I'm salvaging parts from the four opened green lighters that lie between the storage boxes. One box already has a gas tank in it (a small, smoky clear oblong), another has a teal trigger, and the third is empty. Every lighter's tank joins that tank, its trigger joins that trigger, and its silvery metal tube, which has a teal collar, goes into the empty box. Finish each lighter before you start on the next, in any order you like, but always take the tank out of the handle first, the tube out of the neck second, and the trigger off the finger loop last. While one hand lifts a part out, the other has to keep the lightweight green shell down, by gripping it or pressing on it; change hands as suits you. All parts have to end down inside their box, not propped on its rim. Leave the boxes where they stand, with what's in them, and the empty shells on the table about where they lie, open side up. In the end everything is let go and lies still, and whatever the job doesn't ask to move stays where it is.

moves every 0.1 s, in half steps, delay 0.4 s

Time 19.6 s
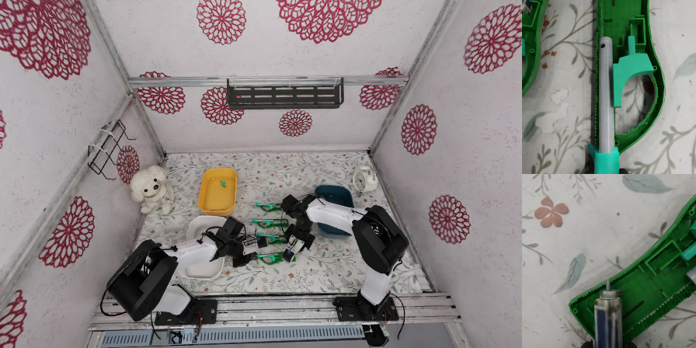C551 R530717326478594474418497556019 L493722323561579503510497401012

R501498498500500500490
R501498498500500500490
R501496498
R500492500
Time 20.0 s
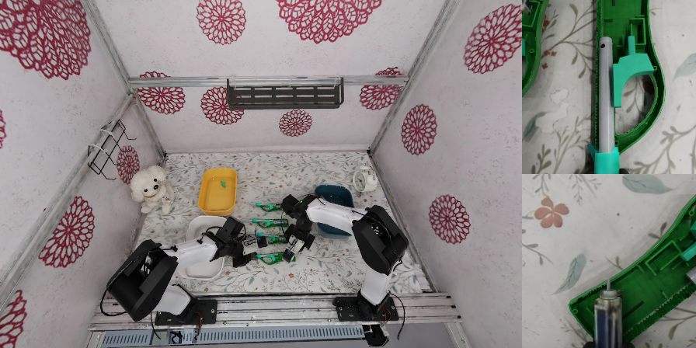C551 R530717326478594474417497556017 L493722323561579503510496401012

R502480501
R504470505
R504460505
R503456506
R500456507
R502456508
R502456508
R502456508
R504456509
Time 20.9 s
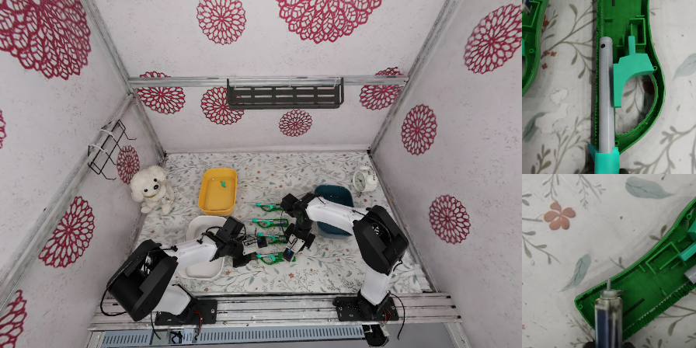C551 R531715326480594472417499556017 L493722322561579503510496401012

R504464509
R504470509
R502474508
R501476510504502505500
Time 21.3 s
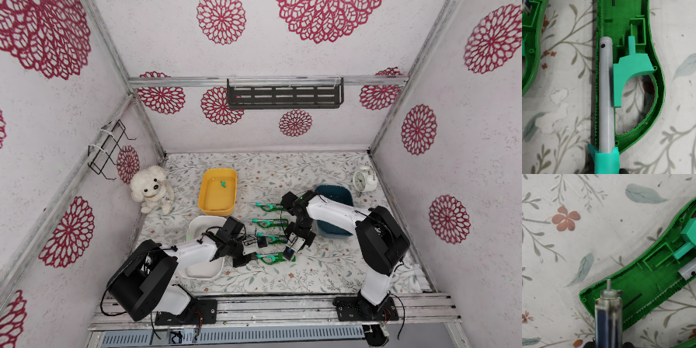C551 R530712326480594472417499556017 L493722322561579503510496401012

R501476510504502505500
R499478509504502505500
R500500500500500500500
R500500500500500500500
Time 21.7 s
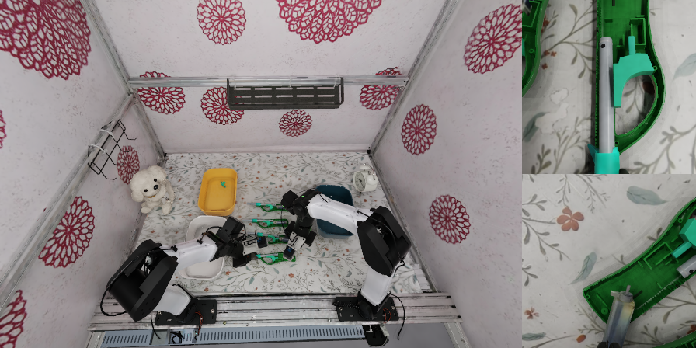C551 R531711326480594472417499556002 L493722322561579503510496401012

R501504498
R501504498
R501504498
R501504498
